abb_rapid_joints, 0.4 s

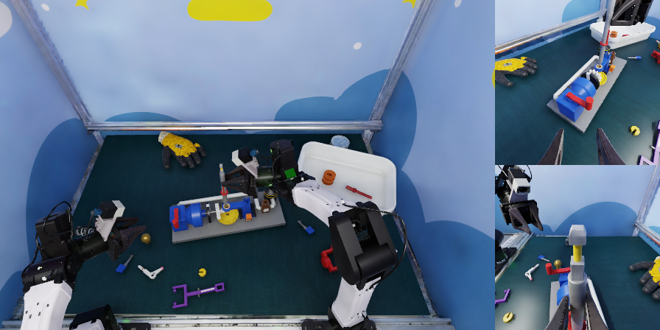R joints 22 103 68 10 -66 -23, 358 0 225, 1 99 -17, 100 -1 0, 14. L joints 18 42 32 -32 56 36, 233 235 198, 65 -66 -38, -71 -70 -1, 33. Camera -125 -58 883, 64 -1 -77, -1 -100 0
T_ROB_R: MoveAbsJ [21.8,102.8,68.4,9.5,-65.9,-23.2], vmax, fine, tool0;
T_ROB_R: g_MoveTo 14.3;
T_ROB_L: MoveAbsJ [17.5,42.0,32.3,-31.9,55.9,36.0], vmax, fine, tool0;
T_ROB_L: g_MoveTo 32.5;

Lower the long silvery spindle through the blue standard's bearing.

T_ROB_R: MoveAbsJ [21.8,101.3,66.0,13.6,-63.5,-19.7], vmax, fine, tool0;
T_ROB_R: g_MoveTo 0.0;
T_ROB_L: g_MoveTo 32.9;
